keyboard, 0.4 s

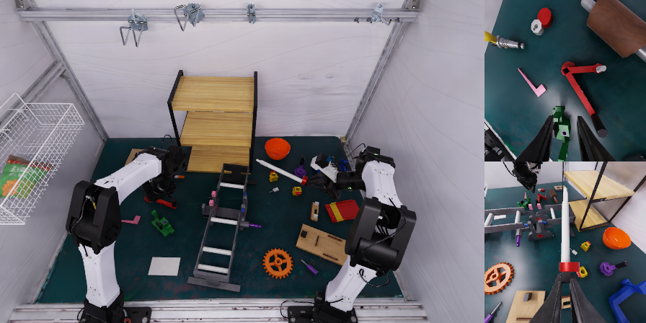R 231 686 504, -76 55 34, 38 -5 92, 12. L -315 785 510, -40 91 9, 74 26 62, 35. Camera 873, 0 75 66, 100 0 0

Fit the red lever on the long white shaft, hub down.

R> x12 L> d11 f9 w18 i13 q16 j5 x1
